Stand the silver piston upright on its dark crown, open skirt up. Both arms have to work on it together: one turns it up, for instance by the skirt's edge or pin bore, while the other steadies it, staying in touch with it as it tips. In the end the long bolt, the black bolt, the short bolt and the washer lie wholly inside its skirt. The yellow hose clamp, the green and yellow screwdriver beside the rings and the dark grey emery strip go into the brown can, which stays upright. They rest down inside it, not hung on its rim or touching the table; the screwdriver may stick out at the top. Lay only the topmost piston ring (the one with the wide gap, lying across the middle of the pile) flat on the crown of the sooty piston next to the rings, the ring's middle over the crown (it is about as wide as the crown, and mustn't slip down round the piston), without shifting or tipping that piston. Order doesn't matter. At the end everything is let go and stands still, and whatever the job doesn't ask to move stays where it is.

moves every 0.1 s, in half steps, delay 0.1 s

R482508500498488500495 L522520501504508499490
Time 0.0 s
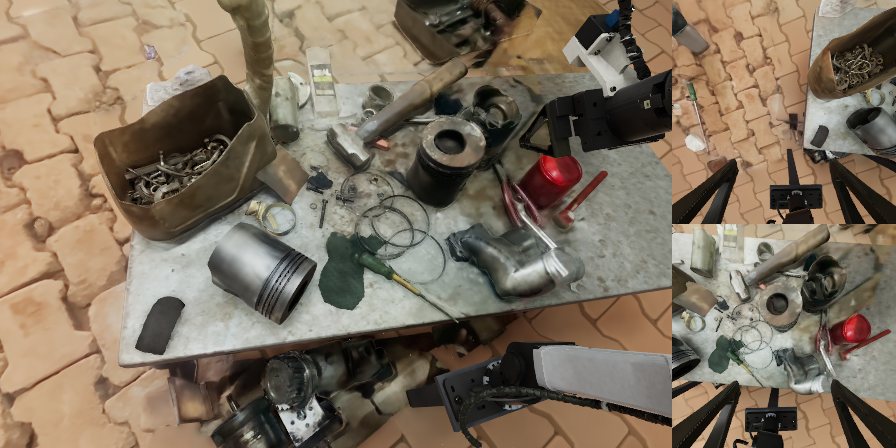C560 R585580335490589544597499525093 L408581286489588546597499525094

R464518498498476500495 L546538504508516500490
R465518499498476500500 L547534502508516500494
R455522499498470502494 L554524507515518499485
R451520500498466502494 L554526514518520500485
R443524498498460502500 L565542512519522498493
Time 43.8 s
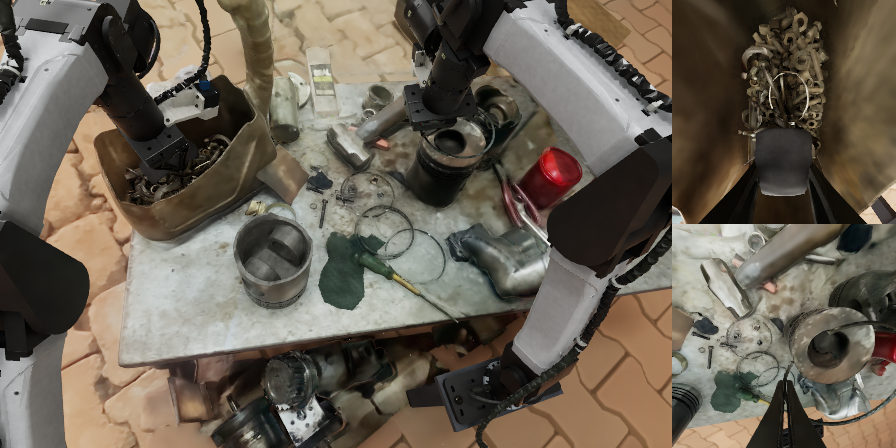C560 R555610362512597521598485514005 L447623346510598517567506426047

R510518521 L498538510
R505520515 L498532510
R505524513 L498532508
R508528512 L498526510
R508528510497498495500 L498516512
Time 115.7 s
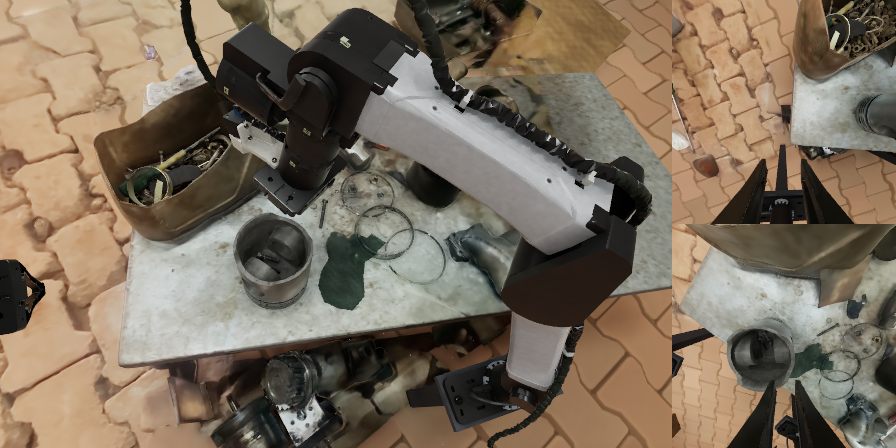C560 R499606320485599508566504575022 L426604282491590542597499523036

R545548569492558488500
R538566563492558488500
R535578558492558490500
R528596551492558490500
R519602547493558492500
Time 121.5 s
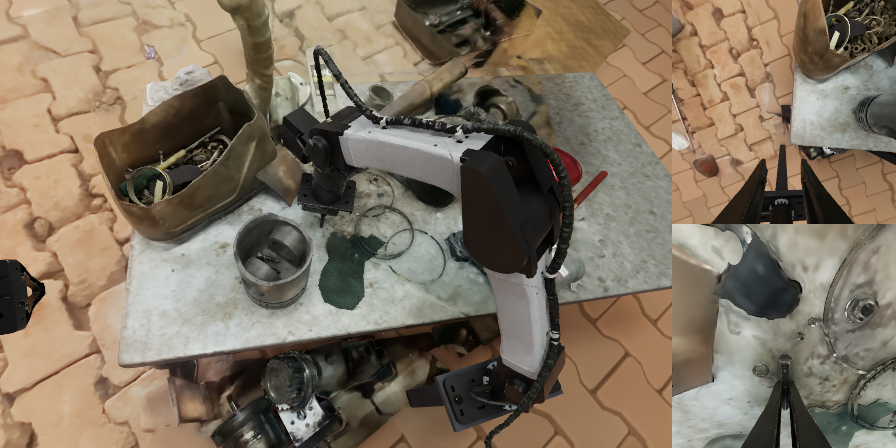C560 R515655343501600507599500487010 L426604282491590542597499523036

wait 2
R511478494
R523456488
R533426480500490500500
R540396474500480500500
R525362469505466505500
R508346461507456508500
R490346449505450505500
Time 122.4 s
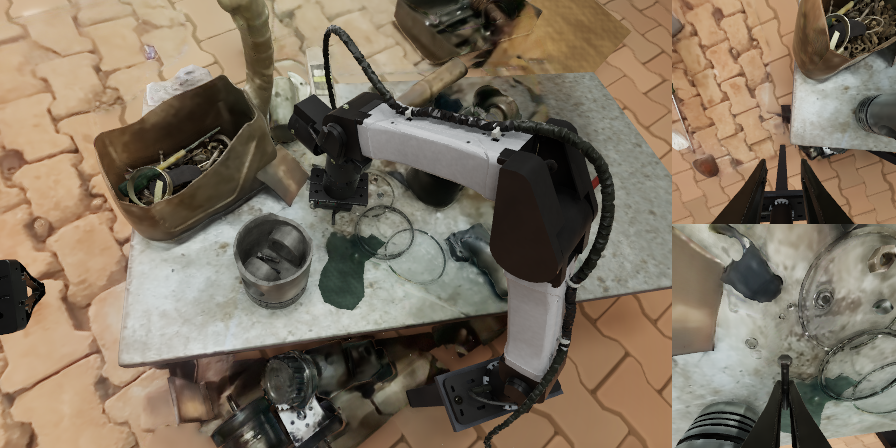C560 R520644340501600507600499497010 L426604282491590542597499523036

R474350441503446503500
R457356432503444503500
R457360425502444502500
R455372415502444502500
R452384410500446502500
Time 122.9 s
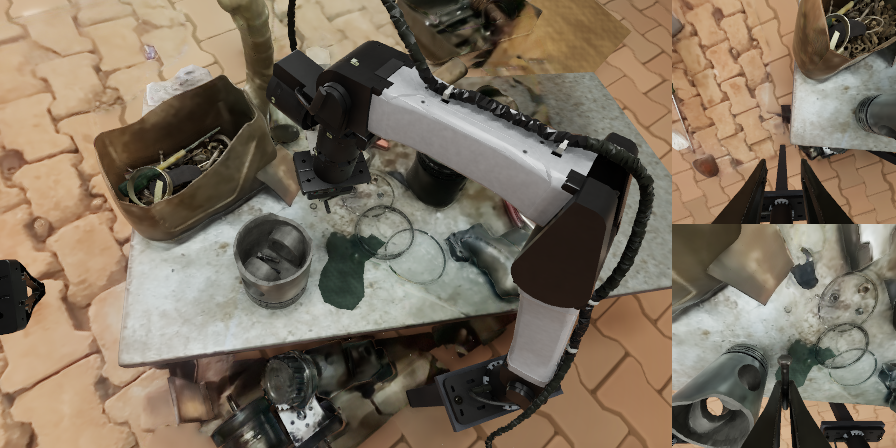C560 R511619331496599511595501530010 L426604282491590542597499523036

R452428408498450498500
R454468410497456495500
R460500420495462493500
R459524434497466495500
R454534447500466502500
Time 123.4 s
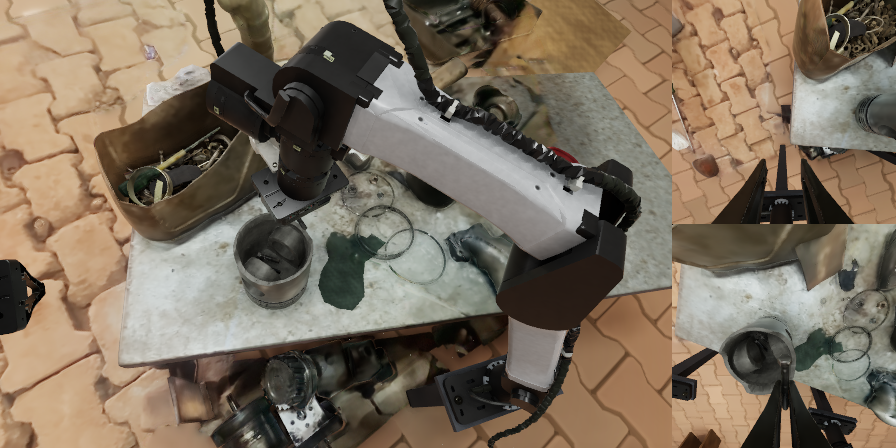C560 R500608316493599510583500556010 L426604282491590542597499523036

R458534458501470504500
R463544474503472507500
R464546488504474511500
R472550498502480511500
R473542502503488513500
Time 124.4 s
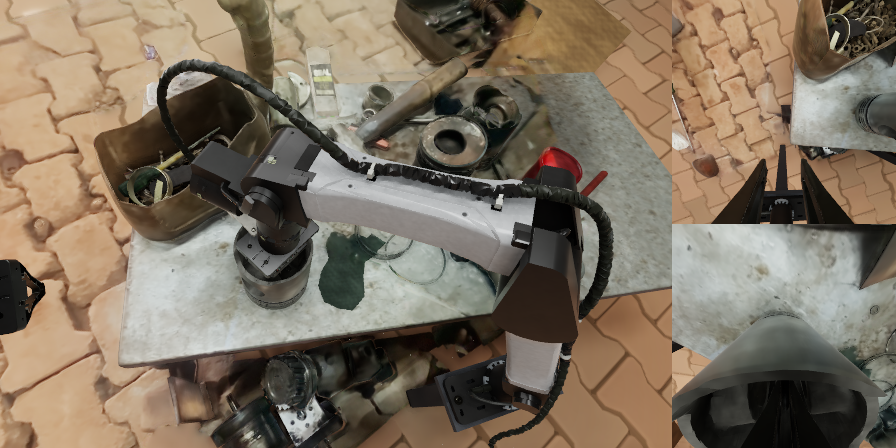C560 R494632309496600507567497574010 L426604282491590542597499523036

R484500501502498511500
R488504499500500508500
R486502499500500508500
R485502501500500508500
R488506499500500508500
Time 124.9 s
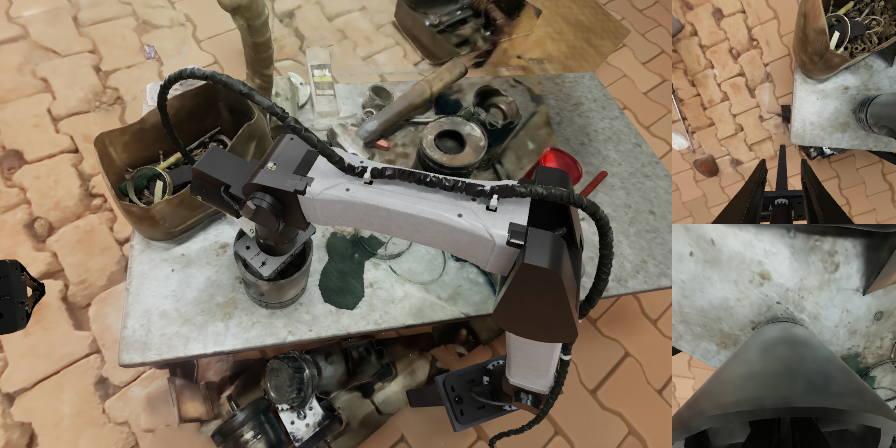C560 R492634309493599508567498574010 L426604282491590542597499523036

R490506500500500508500
R490502498499500506500
R488494499500500508500
R488490499500500508510
R490490500499500506510
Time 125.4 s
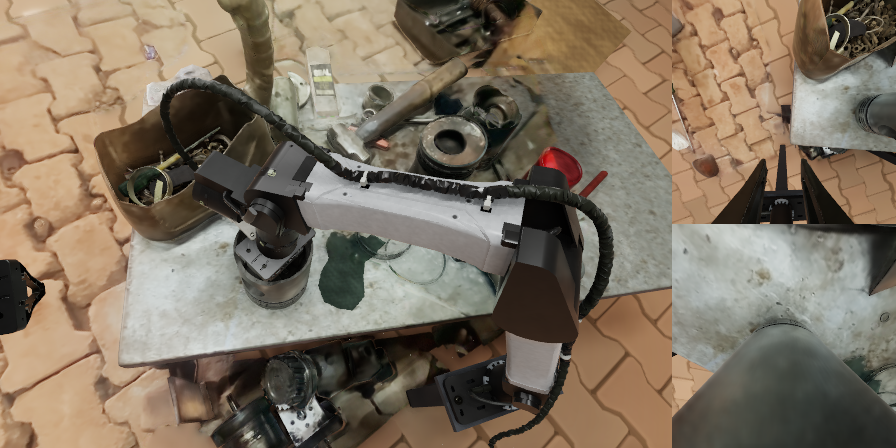C560 R492637309493599509567498574011 L426604282491590542597499523036

R492490498499500506507
R492490498
R492490498
R494490499
R496490499
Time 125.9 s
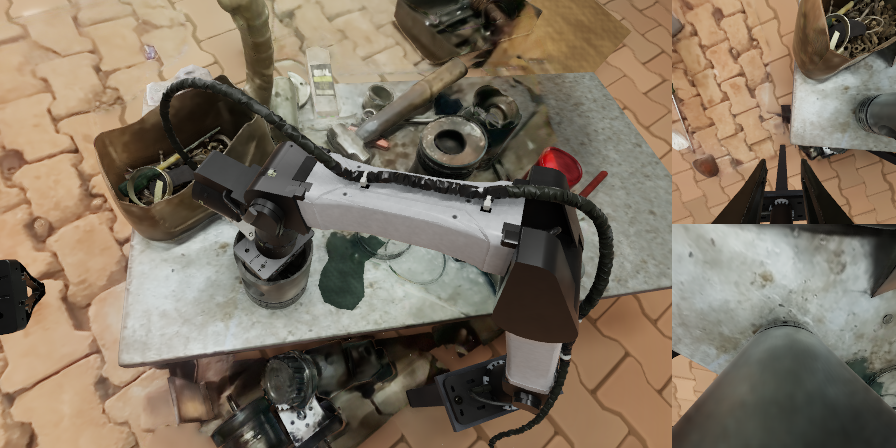C560 R492637309492599508567500574019 L426604282491590542597499523036

R496490501
R498490502
R498492502
R498492502
R498492502
R498492502
R498492502
R498492502
R498492502
R498492502
R498494500
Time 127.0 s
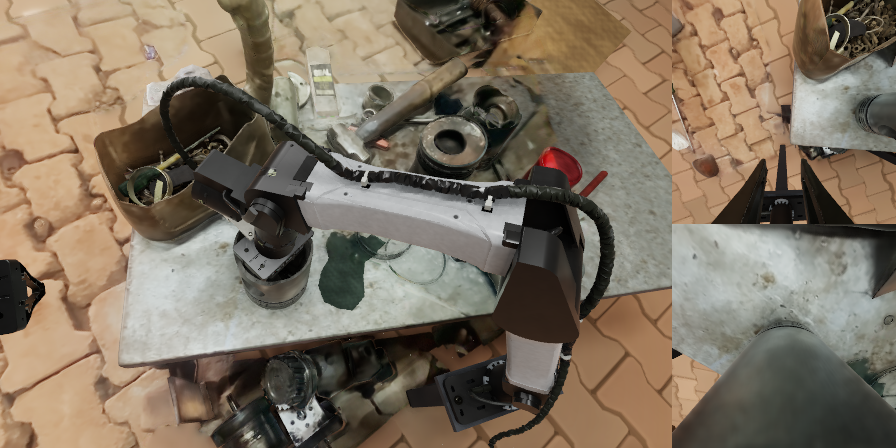C560 R491636309491599508567501574019 L426604282491590542597499523036

hold
hold
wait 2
R502476498
R505450497
R507426495
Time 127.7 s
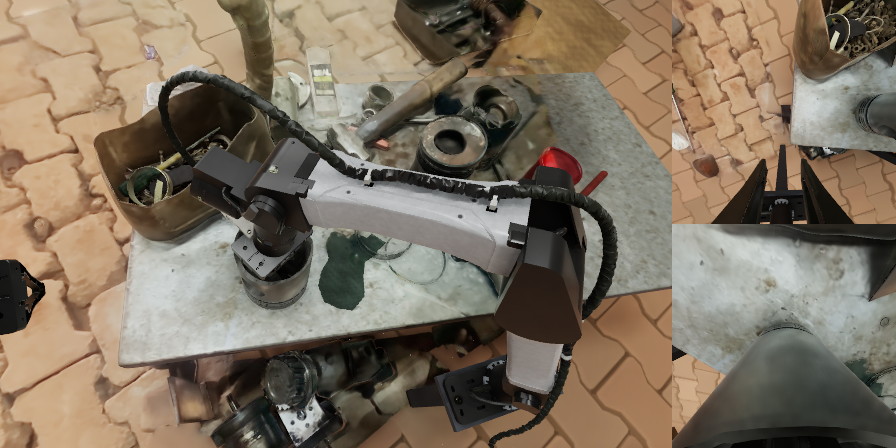C560 R491635309489599508567501574019 L426604282491590542597499523036

R517420489
R529418490497506493500
R537420489496512489500
R553438511494522489507
R567458531493528486507
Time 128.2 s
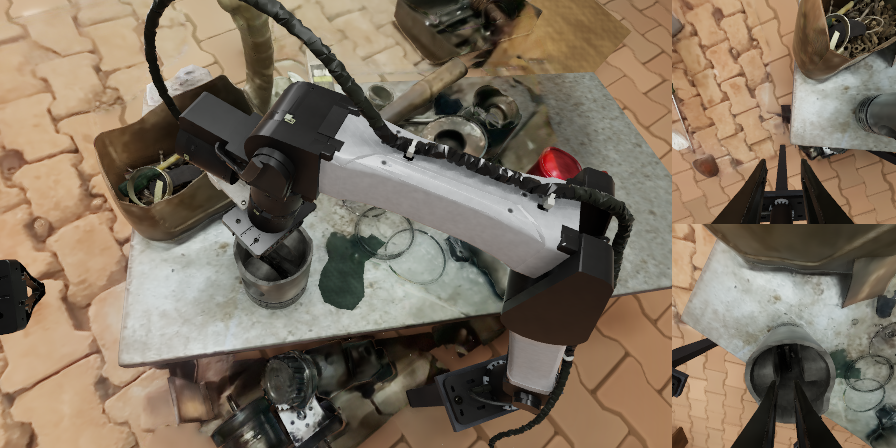C560 R489615310484598511568503573020 L426604282491590542597499523036

R578478545491532484500
R580492558491534486505
R573500560492534488505
R569508560492532490500
R549508539493522492500
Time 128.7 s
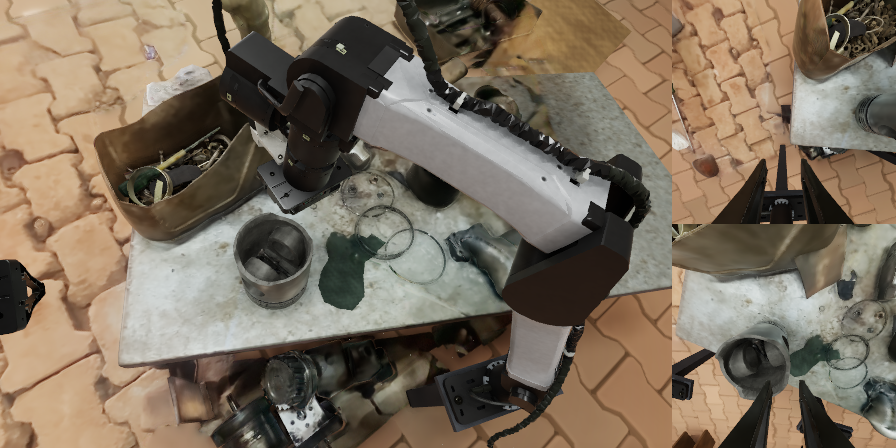C560 R500609320489599510581503559029 L426604282491590542597499523036

R540520541495522493500
R537532549495524495500
R539542559493528494500
R531544547493524494500
R517566545491524492500
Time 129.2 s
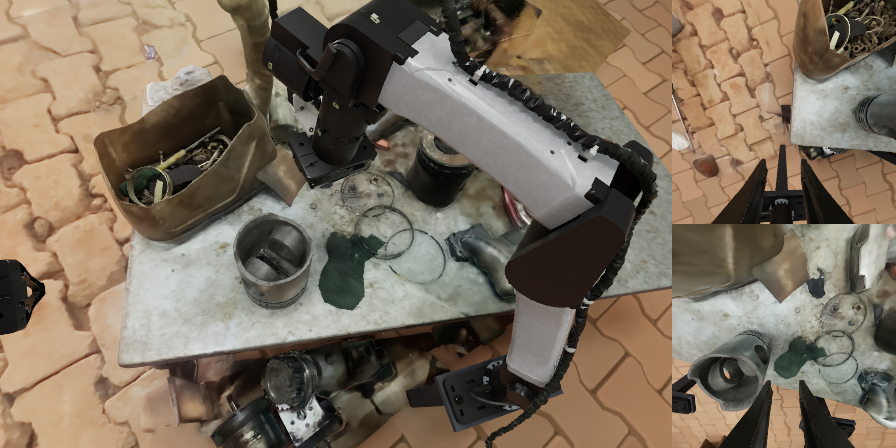C560 R511609332492599511590503543029 L426604282491590542597499523036

R501590541491526492500
R495612544490528492500
R496600536490522490500
R496600538491526492500
R491600533493528492500
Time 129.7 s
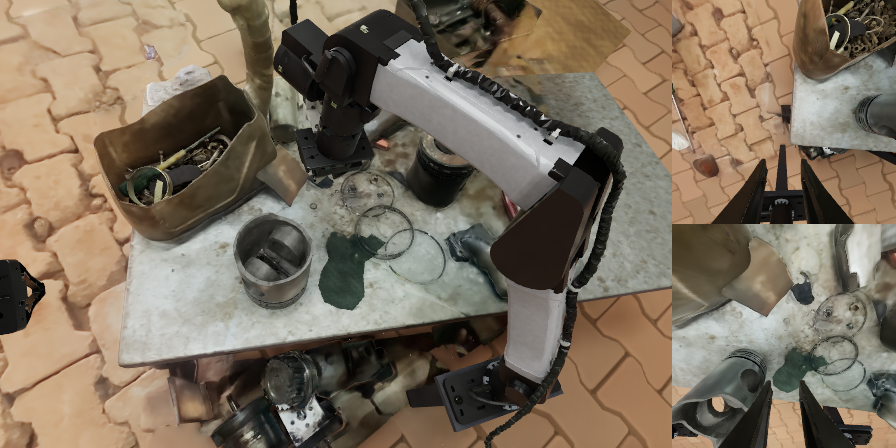C560 R512619340494599510595503530029 L426604282491590542597499523036

R489604530493528494500
R494604527491526492500
R499596522492524490500
R501586516493520492500
R504576509493518492500
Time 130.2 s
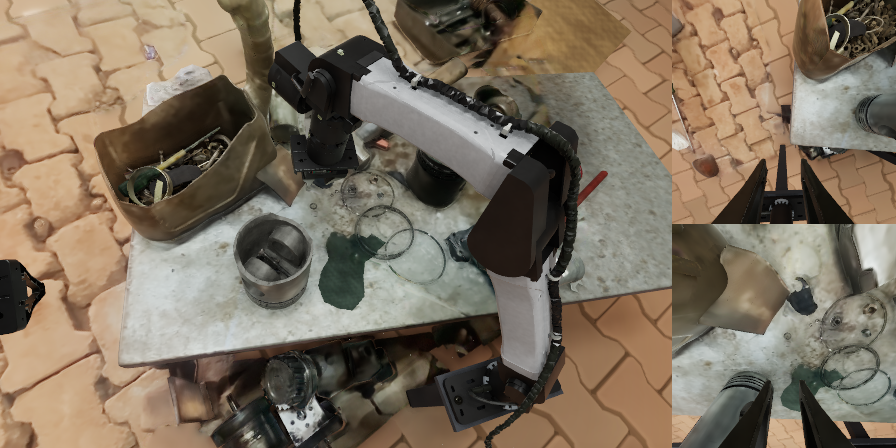C560 R509629345495599509598503517029 L426604282491590542597499523036

R507572506494514491500
R507570506492512490500
R509570504492512490500
R512570502492512488500
R512568502492510490500
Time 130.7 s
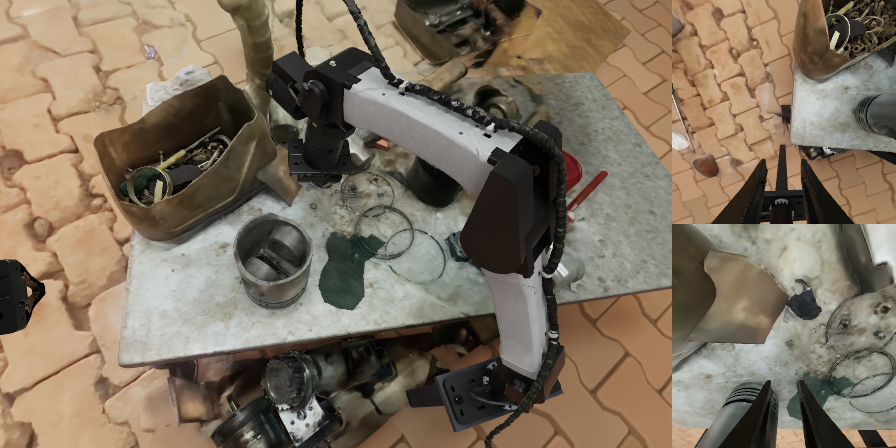C560 R508634346495599509599504510029 L426604282491590542597499523036

R512566501492510488500
R515564499492508488500
R515558497492506488500
R515554495492504488500
R515552495492504488500
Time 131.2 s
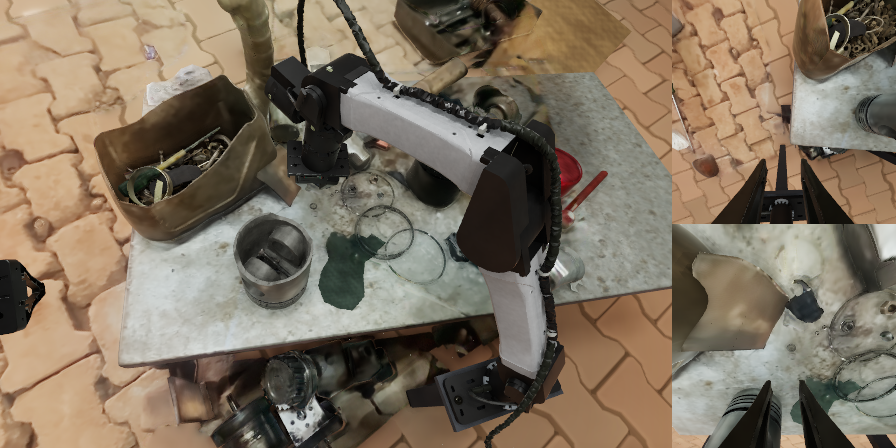C560 R508636347495599510600505507029 L426604282491590542597499523036

R515552495492504488500
R517552495492504488500
R515546495492502488500
R511528498495502493500
R506508501
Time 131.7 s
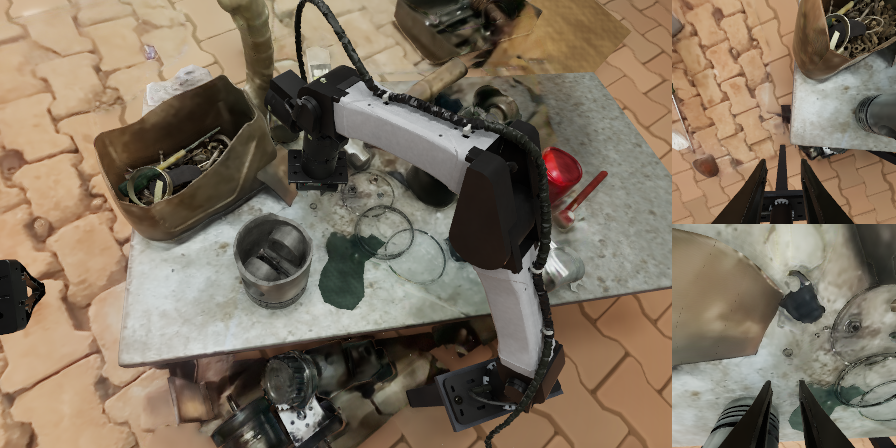C560 R509643347499600507600501505029 L426604282491590542597499523036

R502496500
R500494500
R500494500
R500494500
R500494500
R500494500
R498494500
R498494500
R498494502
R498494502
R498494500
R498494500
R500494502
R498494500
R498494502
R500494500
R500500500
R500506500
R500510500
R500516500
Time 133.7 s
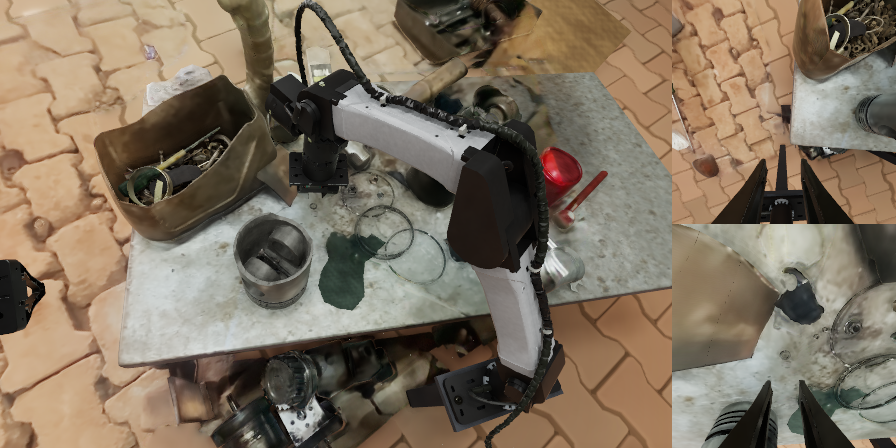C560 R510644347500600506600500505029 L426604282491590542597499523036

R500518500
R500516500
R500516502
R499516504
R500518502
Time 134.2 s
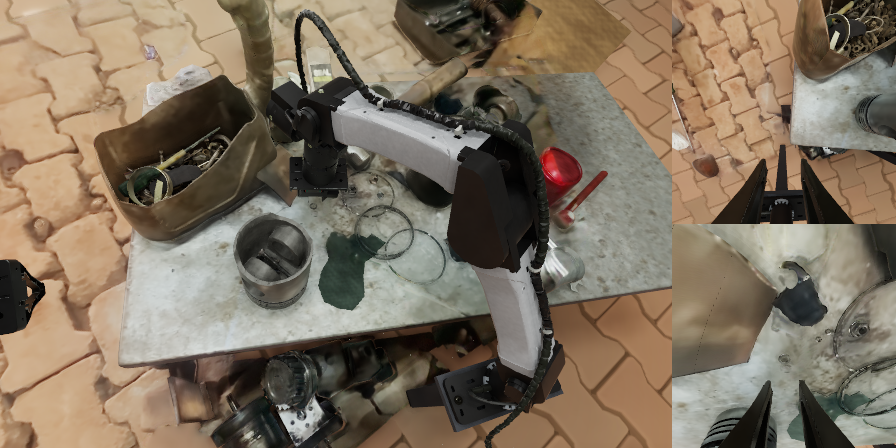C560 R510647346500600506600500505029 L426604282491590542597499523036

R500520502
R502522502
R499520504
R502524502
R501526504
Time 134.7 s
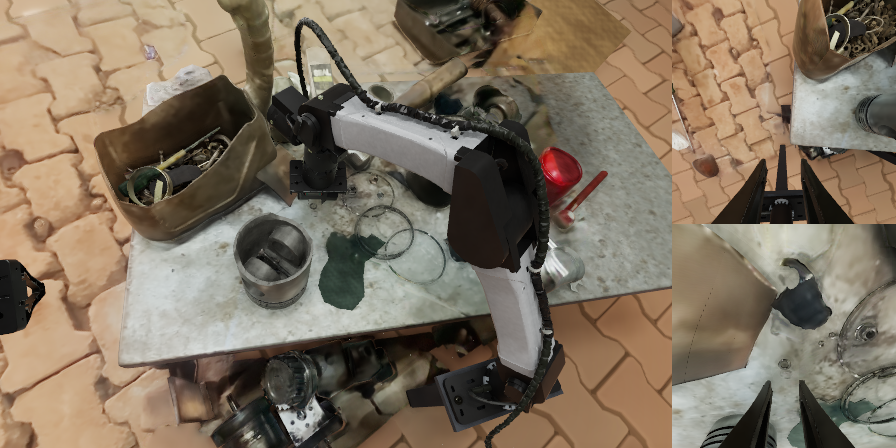C560 R510649347499600507600500505029 L426604282491590542597499523036

R502528500
R502528502
R502532502
R502532500
R504534501
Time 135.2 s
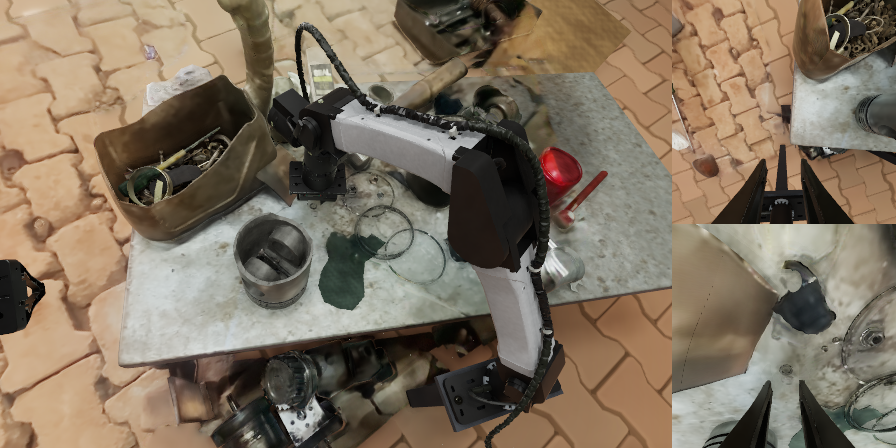C560 R509651347498600508600501504029 L426604282491590542597499523036

R504536499
R504538499
R505538497497498495500
R505540497495498495500
R505542497495500495500
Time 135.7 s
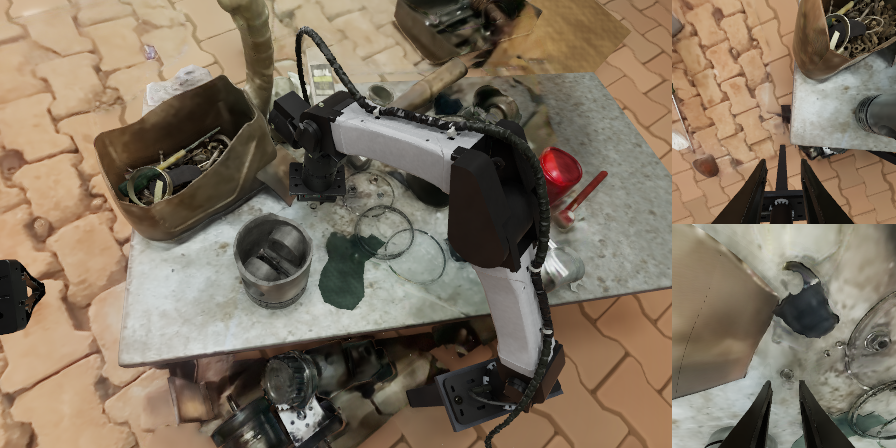C560 R509652348497600509600502504029 L426604282491590542597499523036

R505542497495500495500
R505546497495498495500
R507546495495498495500
R507544495493498492500
R507540495493500492500
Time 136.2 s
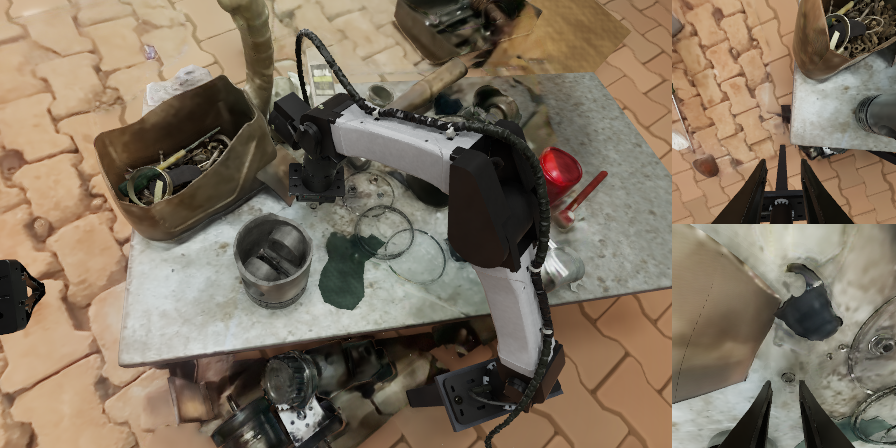C560 R509653348497600509600503504029 L426604282491590542597499523036

R507538495493498492500
R507536495495498495500
R507536495495498495500
R507532497495500495500
R505524497495500495500
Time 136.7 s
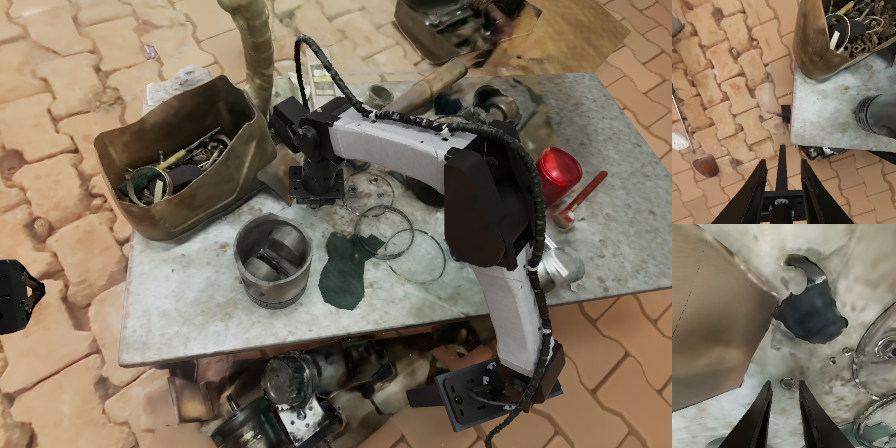C560 R509655348498600508600502504029 L426604282491590542597499523036

R500500500500500500500
hold
R500498500
R500496500
R500496498
R500496498
R500496498500500500480
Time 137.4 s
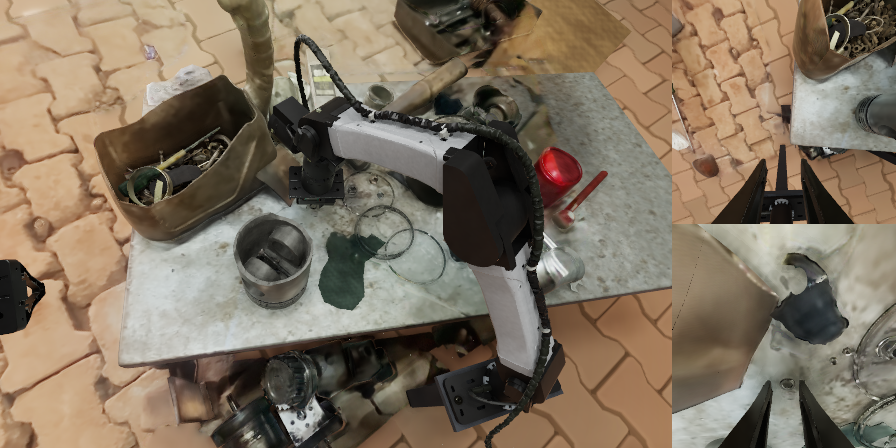C560 R509655348498600508600502504029 L426604282491590542597499523036

R500496498500500500480
R500496498500500500490
R500496498
R500496498
R500496498
R500496498500500500506
R500496498
R500496498
R500496500
R500496500
hold
R500496500
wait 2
R498496500
R498496502
R498496502
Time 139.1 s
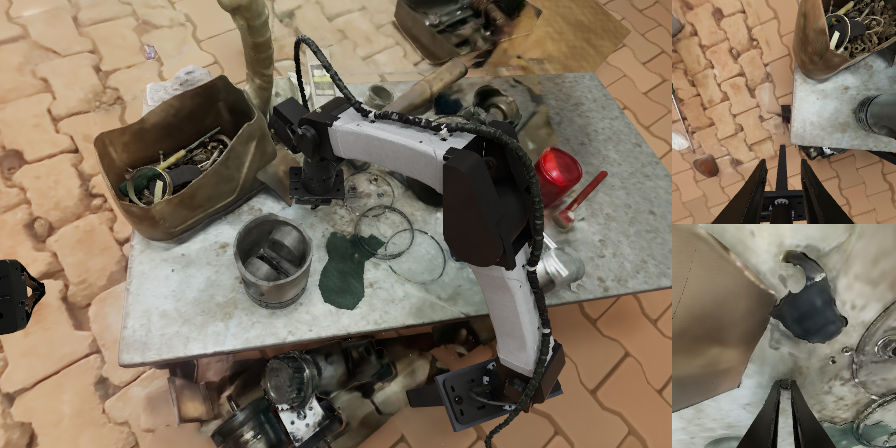C560 R509655347499600508600501504014 L426604282491590542597499523036

R500496502
R498496502
R498496502
R498496502
R500496502
R498496502
R497496503
R497496503
R497496503
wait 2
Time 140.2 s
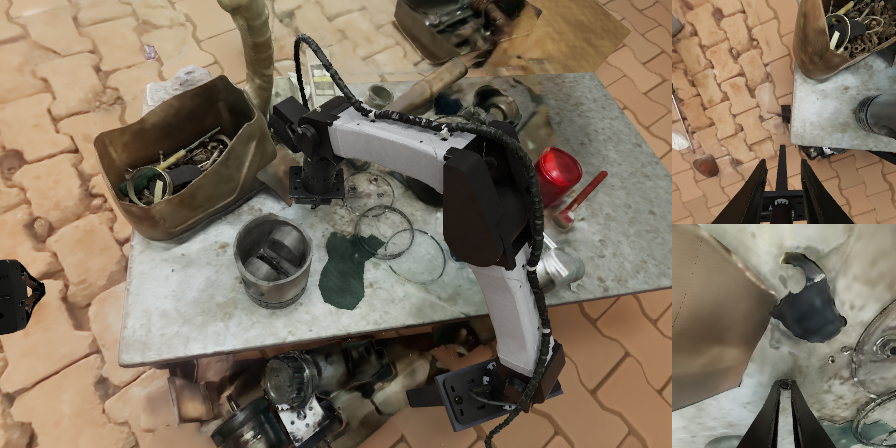C560 R509654348498600508600501504014 L426604282491590542597499523036

hold
R500474500
R500448500
R497418493502492500500
R499396487502484500500
R495378464502472500500
R491366445502464498500
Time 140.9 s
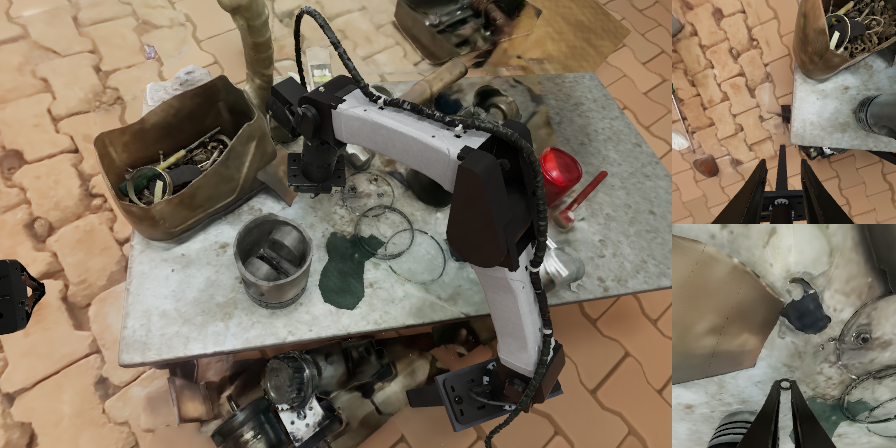C560 R508644349497600509600502507014 L426604282491590542597499523036

R484368421500458498500
R479376406501454496500
R479392395499454494500
R480404390499456494500
R482430394499460494500
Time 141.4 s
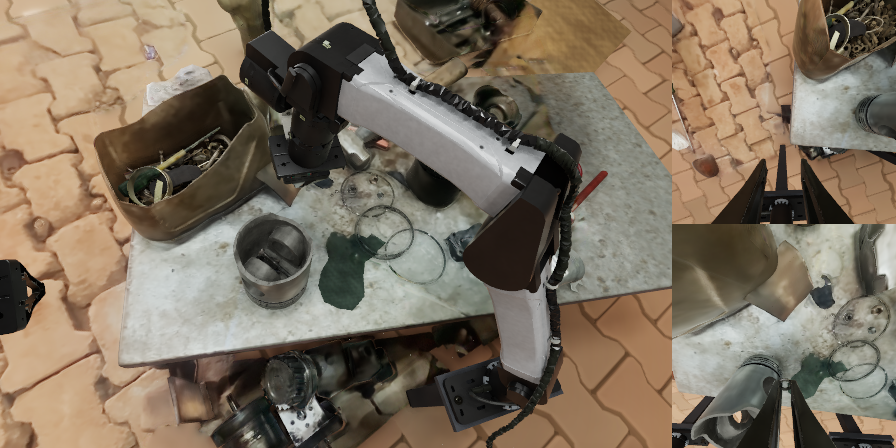C560 R502620337492599512596504529014 L426604282491590542597499523036

R486452401499466494500
R487466409499470494500
R492478441501480496500
R487498444502480498500
R482514441502478498500
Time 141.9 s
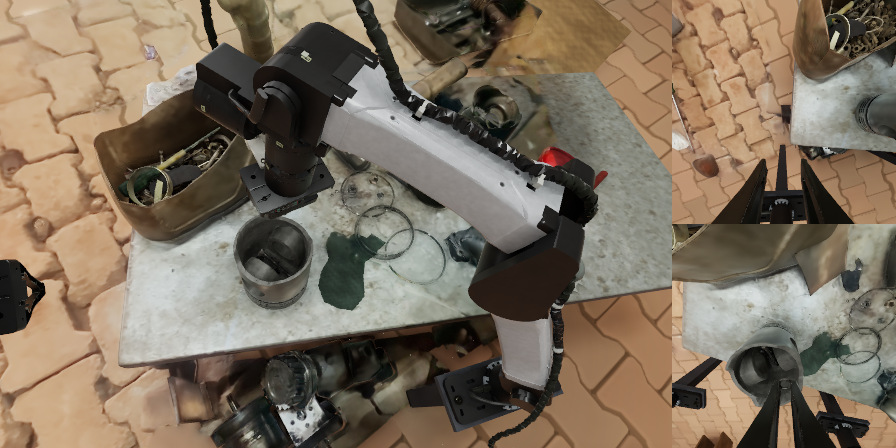C560 R496611318492599510586502550014 L426604282491590542597499523036

R478524438504476501500
R473542453503476503500
R474558476505478505500
R478562499505484507500
R478562510504490509500
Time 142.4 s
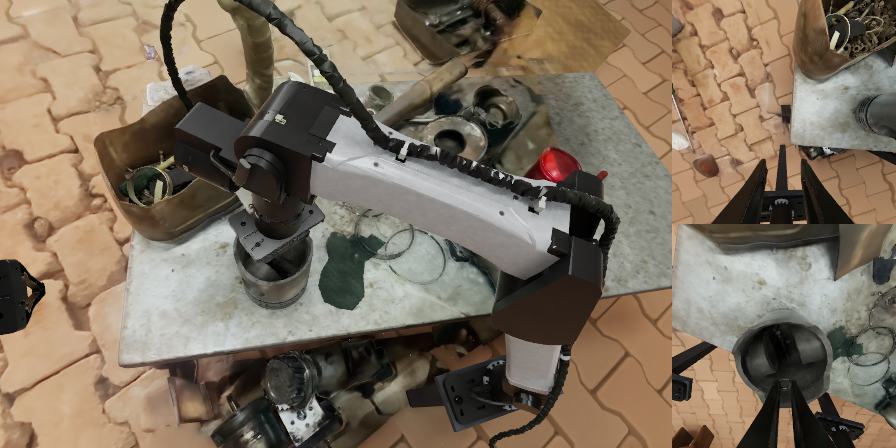C560 R494619307495600508579499562014 L426604282491590542597499523036

R477552513506494511500
R477544512506496511500
R479534510506496509500
R484518509504496509500
R488516508505498507500
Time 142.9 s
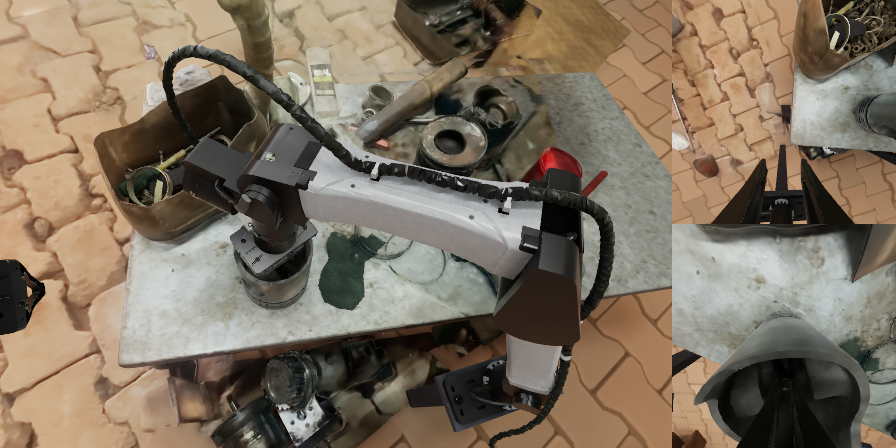C560 R492629308494599509577499564014 L426604282491590542597499523036

R492520507503498505500
R495522505
R495522503
R495522503
R497526503
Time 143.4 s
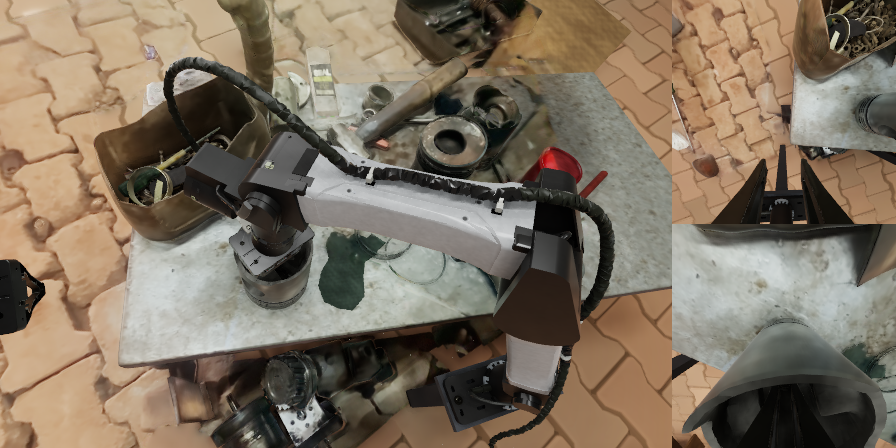C560 R491632309492599510577500564014 L426604282491590542597499523036

R497524503
R499520504
R499516504
R500514502500498500514
R502512502500498500508
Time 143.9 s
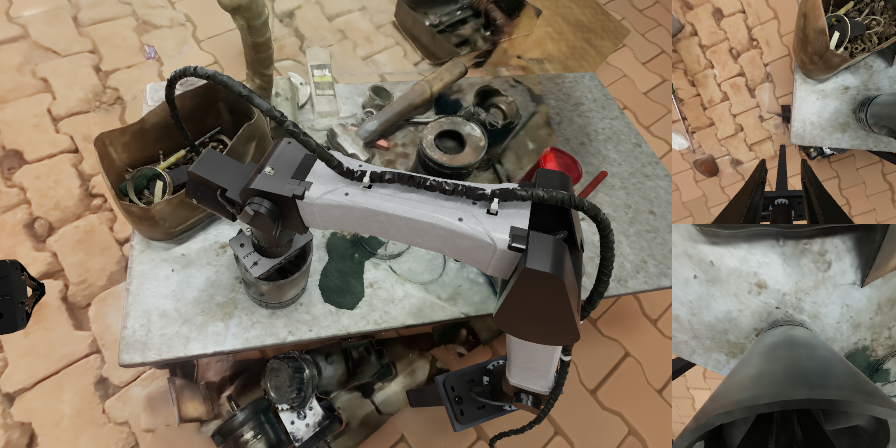C560 R491634309491599510577500564014 L426604282491590542597499523036

R502512502
R502512502
R502510500
R502508500
R500504500
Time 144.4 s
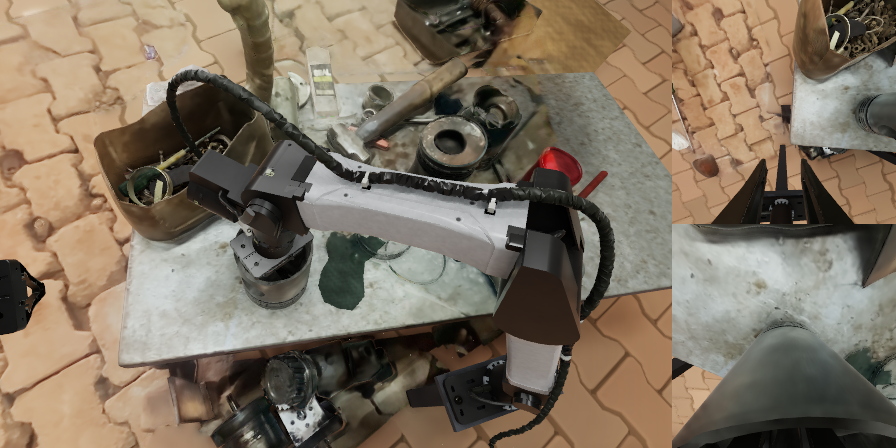C560 R491635309491599510577500564022 L426604282491590542597499523036

hold
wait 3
R502476498
R503452495
R503428495
R506412493
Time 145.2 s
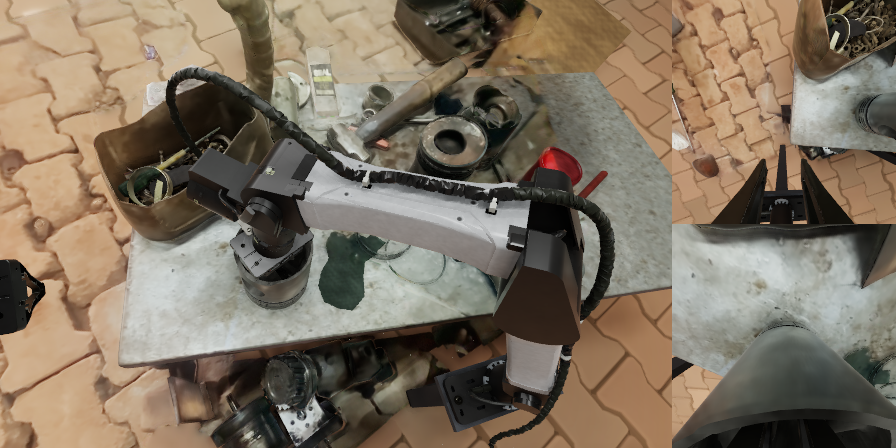C560 R491634309491599510576500565022 L426604282491590542597499523036

R513406488
R521404486
R546400493
R569398502
R588412510497500493500
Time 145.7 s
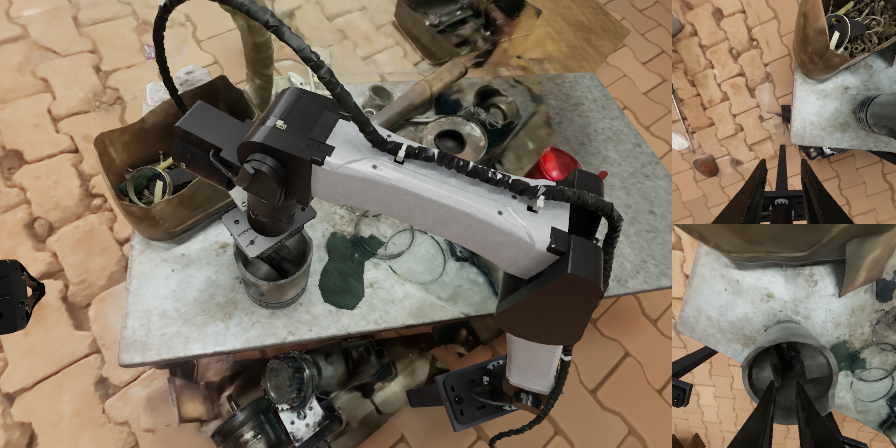C560 R491617310489599511576501565022 L426604282491590542597499523036

R587424516
R575442512
R558458504
R547470502497496497500
R539478498496496499500
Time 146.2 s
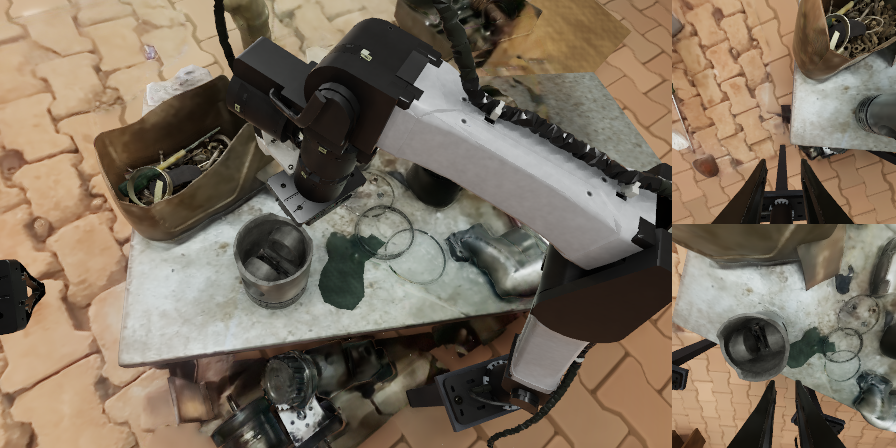C560 R505605315490599512578500563022 L426604282491590542597499523036

R535482497
R531484496
R526486495
R524488495
R524488495
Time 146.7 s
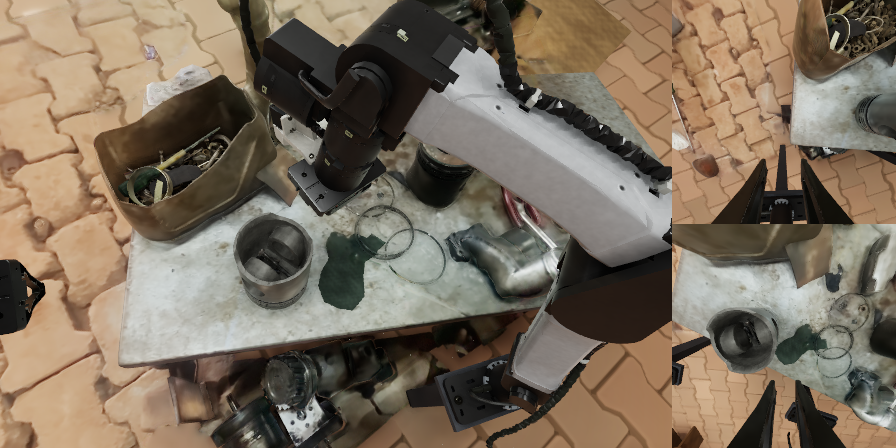C560 R510602317490599512577500564022 L426604282491590542597499523036

R524486495
R520488492
R515490489
R509492488
R507494487
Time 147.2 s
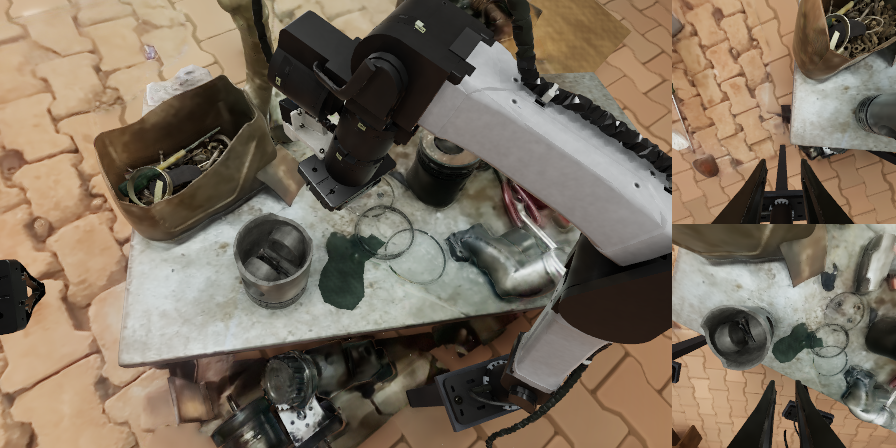C560 R512601318490599512577500564022 L426604282491590542597499523036

R507494487
R506494489
R506494491
R504496493
R503498495
hold
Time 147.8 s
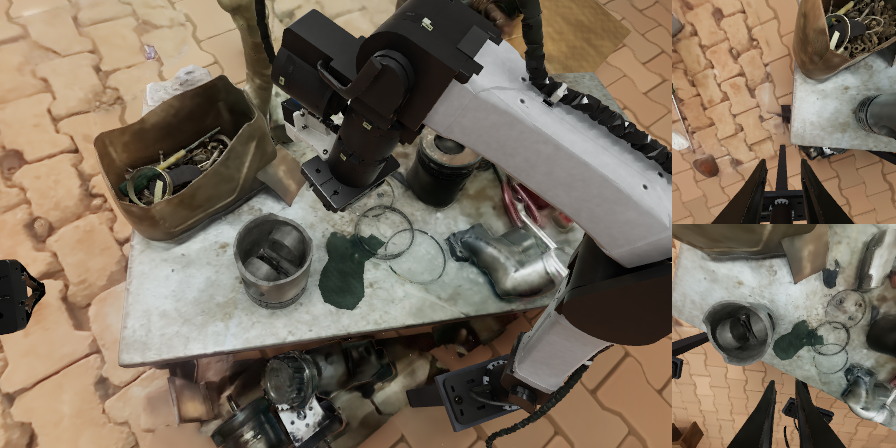C560 R513600317490599510577501564022 L426604282491590542597499523036

hold
hold
hold
hold
hold
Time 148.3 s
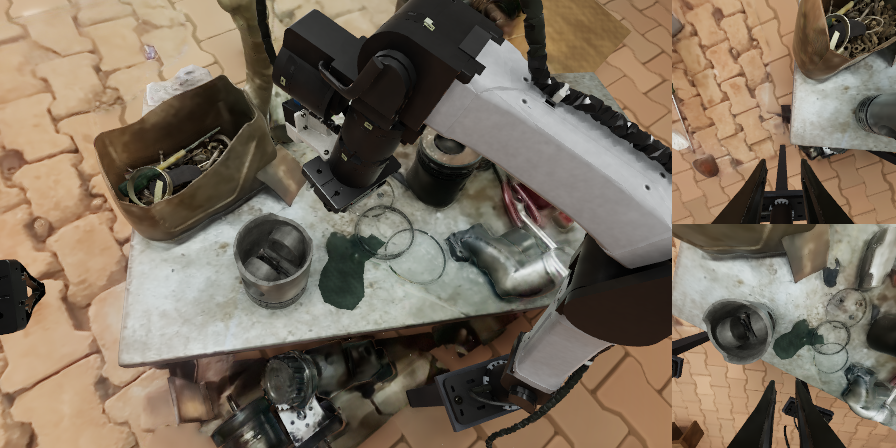C560 R513600317490599510577501564022 L426604282491590542597499523036

hold
hold
hold
hold
hold
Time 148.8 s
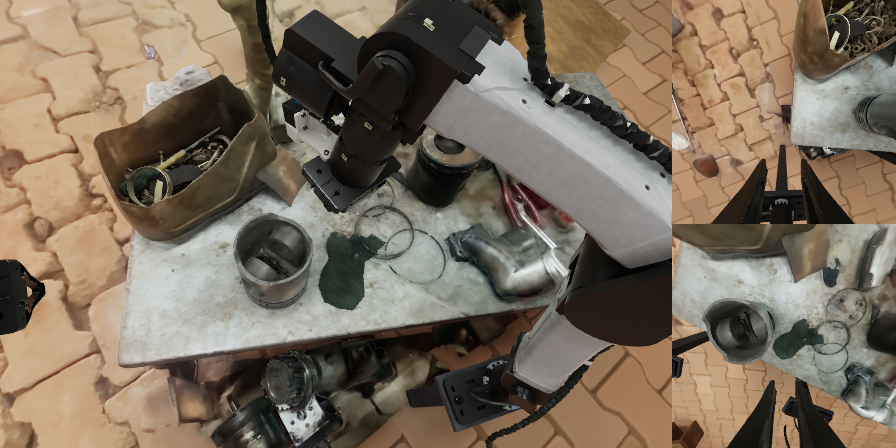C560 R513600316490599510577501564022 L426604282491590542597499523036

hold
hold
hold
hold
hold
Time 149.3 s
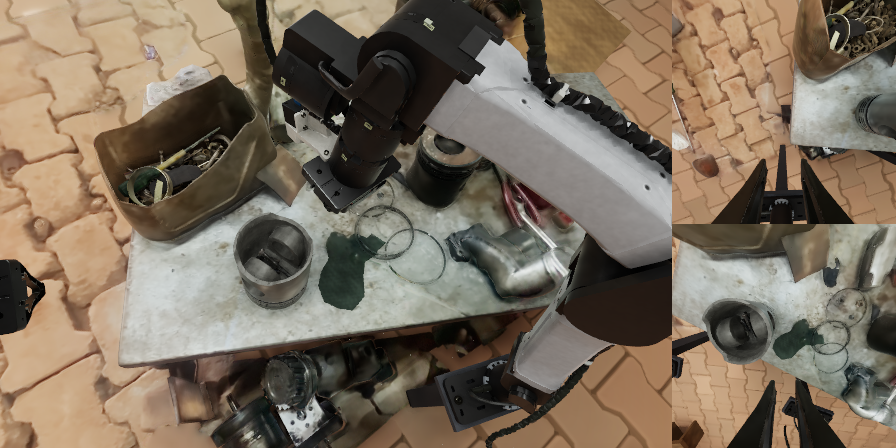C560 R513600316490599510577501564022 L426604282491590542597499523036

done
